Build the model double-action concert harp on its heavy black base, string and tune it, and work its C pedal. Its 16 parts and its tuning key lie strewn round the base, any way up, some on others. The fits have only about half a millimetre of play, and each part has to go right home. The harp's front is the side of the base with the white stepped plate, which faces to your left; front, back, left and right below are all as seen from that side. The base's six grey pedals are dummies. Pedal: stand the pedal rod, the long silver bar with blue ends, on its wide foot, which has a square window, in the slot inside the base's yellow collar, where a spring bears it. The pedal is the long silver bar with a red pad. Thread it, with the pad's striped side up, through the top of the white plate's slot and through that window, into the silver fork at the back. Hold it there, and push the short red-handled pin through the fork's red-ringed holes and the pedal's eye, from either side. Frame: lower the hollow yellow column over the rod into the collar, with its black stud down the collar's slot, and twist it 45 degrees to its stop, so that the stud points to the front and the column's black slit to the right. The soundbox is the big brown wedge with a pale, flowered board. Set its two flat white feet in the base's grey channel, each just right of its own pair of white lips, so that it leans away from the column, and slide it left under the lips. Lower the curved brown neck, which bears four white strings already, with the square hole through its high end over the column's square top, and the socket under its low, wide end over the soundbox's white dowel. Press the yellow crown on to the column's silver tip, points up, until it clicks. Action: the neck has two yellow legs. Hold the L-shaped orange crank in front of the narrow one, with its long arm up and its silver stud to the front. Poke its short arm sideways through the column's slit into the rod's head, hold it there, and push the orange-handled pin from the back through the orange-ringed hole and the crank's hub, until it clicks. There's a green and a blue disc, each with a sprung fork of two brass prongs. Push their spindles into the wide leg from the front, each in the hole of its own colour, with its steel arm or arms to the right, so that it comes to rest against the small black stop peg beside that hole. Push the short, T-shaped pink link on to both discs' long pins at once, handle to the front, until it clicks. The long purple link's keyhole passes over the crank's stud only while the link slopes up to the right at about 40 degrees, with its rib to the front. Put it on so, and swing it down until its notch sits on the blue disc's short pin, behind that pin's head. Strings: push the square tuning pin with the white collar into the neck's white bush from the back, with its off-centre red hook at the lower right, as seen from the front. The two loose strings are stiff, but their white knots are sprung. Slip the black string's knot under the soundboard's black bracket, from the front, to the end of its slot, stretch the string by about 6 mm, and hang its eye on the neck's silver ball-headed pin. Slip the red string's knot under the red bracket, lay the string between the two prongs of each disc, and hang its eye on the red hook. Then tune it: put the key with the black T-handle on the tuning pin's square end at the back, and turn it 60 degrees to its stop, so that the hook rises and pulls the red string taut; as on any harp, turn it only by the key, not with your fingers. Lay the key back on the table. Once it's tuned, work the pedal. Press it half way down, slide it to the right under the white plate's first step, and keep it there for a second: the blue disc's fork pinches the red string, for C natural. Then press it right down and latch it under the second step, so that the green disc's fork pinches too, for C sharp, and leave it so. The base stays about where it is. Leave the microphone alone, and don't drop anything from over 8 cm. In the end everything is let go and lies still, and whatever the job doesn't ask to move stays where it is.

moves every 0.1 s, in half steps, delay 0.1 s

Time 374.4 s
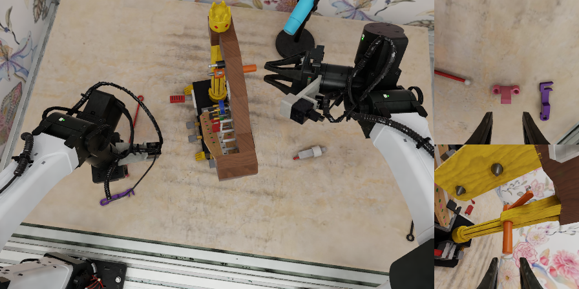C576 R525628318406521526493411546023 L443676280499600498521498402033

L500526500
L500524500
L500526498
L497528496
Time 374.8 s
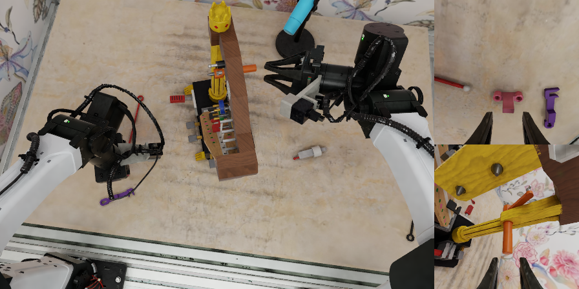C576 R525628318406521526493411546023 L443679280499600498520499402033

L497528496
L497524496
L497518496
L497514496
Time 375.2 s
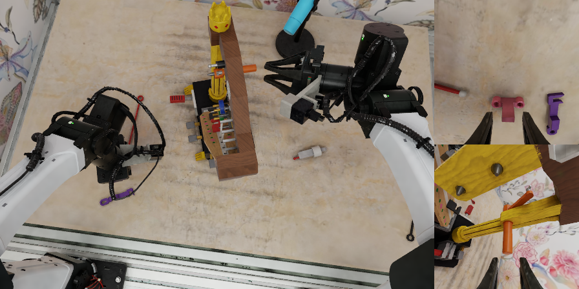C576 R525628318406521526493411546023 L443681280499600498520499402033

L497512496
L497512494
L497508494
L498504498
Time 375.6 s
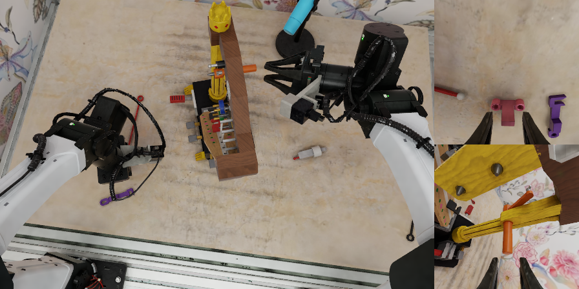C576 R525628318406521526493411546023 L443682280499600498519499402033

hold
hold
hold
hold
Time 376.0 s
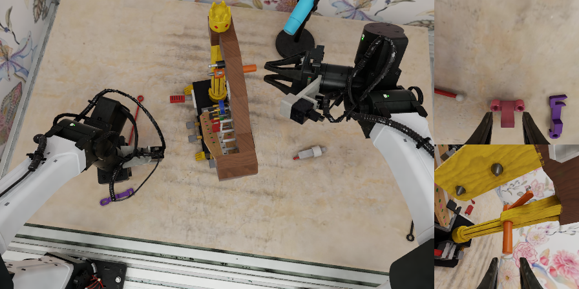C576 R525628318406521526493411546023 L443683280499600499518499402033

L500500498500498500467
L500500498500500500467
L500500498500500500488
L500500498500500500488
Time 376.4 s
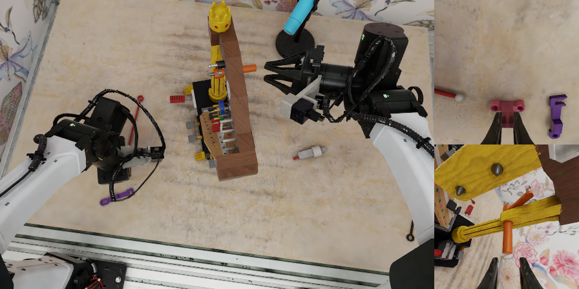C576 R525628318406521526493411546023 L443683280499600499518499402013

L500500498500498500488
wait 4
L498480498
L496458499
L507438505503500496490
L521420519511500489490
L539420535521500477490
L551428538526502466490
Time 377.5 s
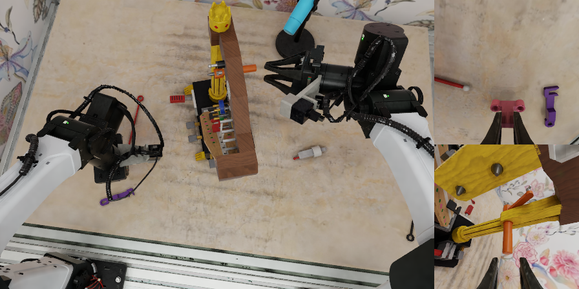C576 R525628318406521526493411546023 L443677281500600501518500402013

L561438536531502458490
L566442542536504451490
L566446544540504448490
L566450544537506447490
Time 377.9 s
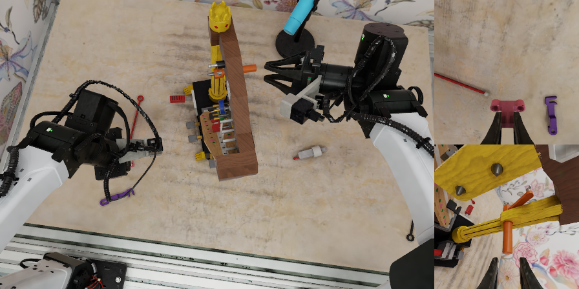C576 R525628318406521526493411546023 L450670284516598513517510402013

L567446548539508446490
L565442552541508446490
L563436552545510446490
L561430550545512444490
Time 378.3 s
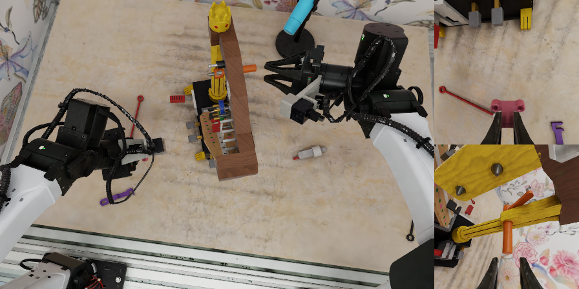C576 R525628318406521526493411546023 L457667287537589525517520404013

L561426548547516443490
L561420548547518445490
L558416545549522447490
L558410541551524447490
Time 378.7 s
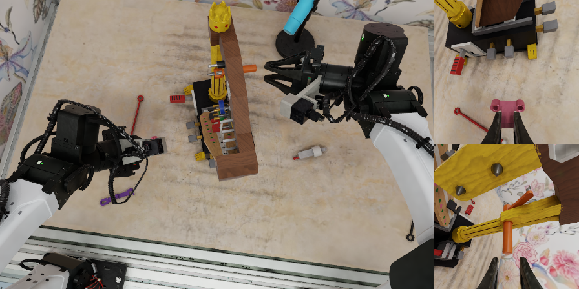C576 R525628318406521526493411546023 L464664290557574535517531407013

L553406535552526449490
L550400530554528450490
L548394526556530452490
L545394520557532456490
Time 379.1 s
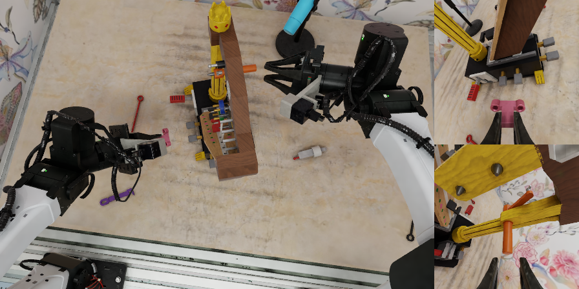C576 R525628318406521526493411546023 L470658292574555540516543411013

L542394515557534458490
L540398509558536462490
L536406501556538466490
L536406495556538468490
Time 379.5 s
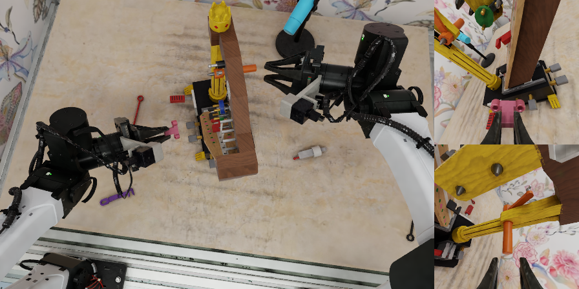C576 R525628318406521526493411546023 L476649294587533538513558420013

L535406491559538472490
L536406485559536474490
L540410481555534477490
L543414476552532479490
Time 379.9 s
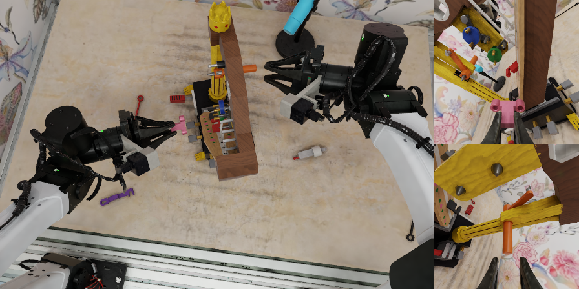C576 R525628318406521526493411546023 L480641293595515529509573432013

L547430478542526484490
L543442486533518488490
L536448497525512491490
L529452504521508491490
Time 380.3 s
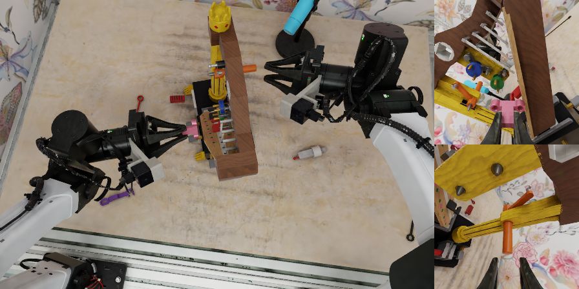C576 R525628318406521526493411546023 L487636289598506519506581442013

L521454507517504494490
L519462510515502494490
L522464511513500494490
L528464510513502494490
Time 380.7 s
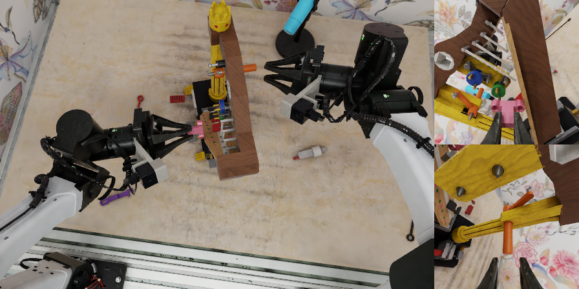C576 R525628318406521526493411546023 L489634289598505517506583444013

L530464510513502494490
L532464510513502494490
L530464510513502494490
L530464510513502494490
L530464510513502494490
L530464510513502494490
L530464510513502494490
L530464510513502494490
L530464510513500494490
L530464510513500494490
L530464510513500494490
L530464510513502494490
L530464510513500494490
L530464510513502494490
L530464510513500494490
L500500500500500500490
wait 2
L502496500
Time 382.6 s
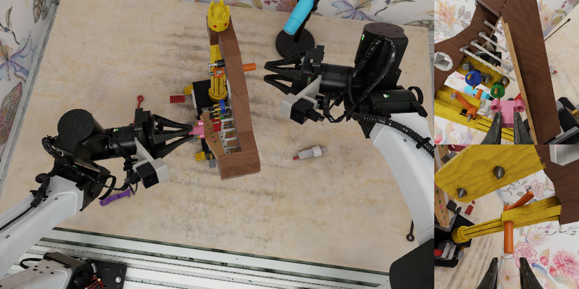C576 R525628318406521526493411546023 L489635289598505517505583444013

L504494501
L504494501
L497492504
L489488508
L491484505504498499490
L491478505506498497490
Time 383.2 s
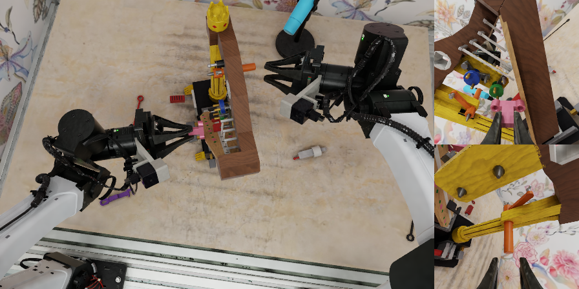C576 R525628318406521526493411546023 L489635289598505517505582443013

L496470503512498496490
L497462504515496494490
L501456506517494494490
L505452505519494493490
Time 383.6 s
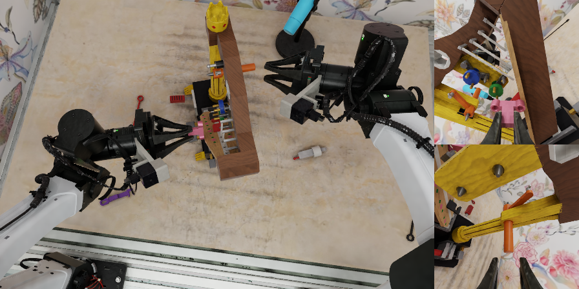C576 R525628318406521526493411546023 L489635289598506517505582443013

L511454507519494493490
L517458508517496494490
L521460507517498494490
L521460507517498494490
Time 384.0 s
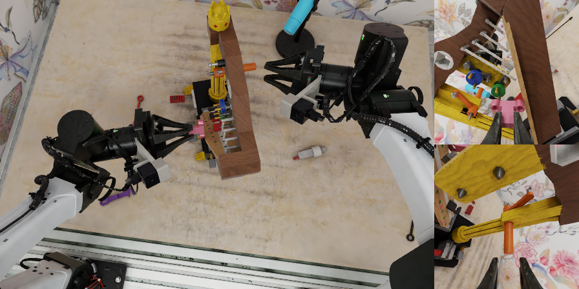C576 R525628318406521526493411546023 L490634289598505519506582444013

L525460509517498494490
L532460510517498494490
L536458511517498492490
L536458511517498492490
L536458511517498494490
L534458512517496494490
L534458512517496494490
L532460512517496494490
L532458512517496494490
L532460512517496494490
L532458512517496494490
L532458512517496494490
L532460512517496494490
L532460512517496494490
L532458512517496494490
L532458512517496494490
L500500500500500500490
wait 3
L494500501
L488500500
L482500498
L476498499
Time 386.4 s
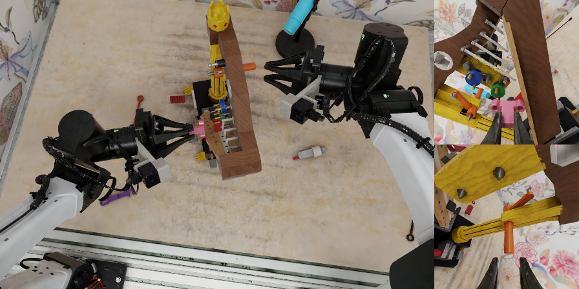C576 R525628318406521526493411546023 L490635289598505518506582443013

L477498497
L475492495
L475486493506500499490
L475484493508500499490
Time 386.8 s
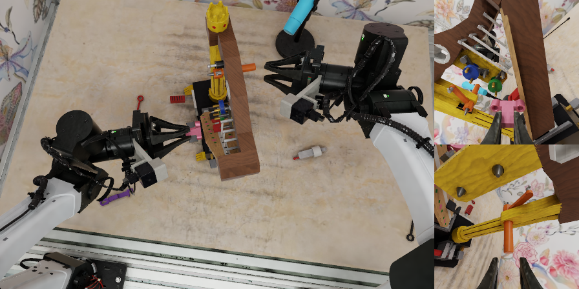C576 R525628318406521526493411546023 L488636289598507519506581441013

L481484494508500499490
L485488496508502499490
L490490497506502499490
L490490497506502497490
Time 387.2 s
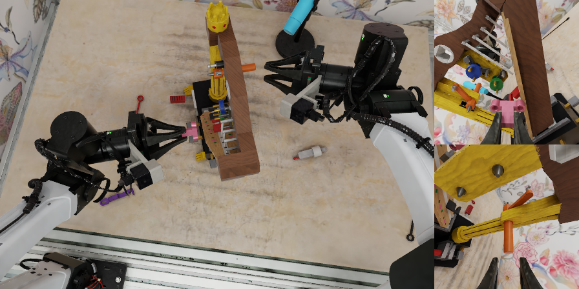C576 R525628318406521526493411546023 L486636289598507519506581441013

L490488499506500497490
L490488499506500497490
L492486499508500497490
L496486499508502497490
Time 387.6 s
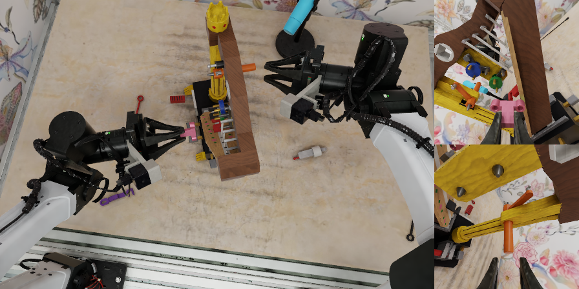C576 R525628318406521526493411546023 L485636289598507519506581441013

L498490498
L500494500
hold
hold
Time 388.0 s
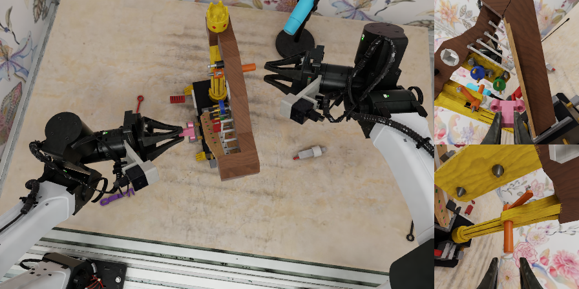C576 R525628318406521526493411546023 L485634288598505518506583444013

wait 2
L502496500
L506492499504500499490
L508484499506498497490
L508480501510498497490
L506474503511496494490
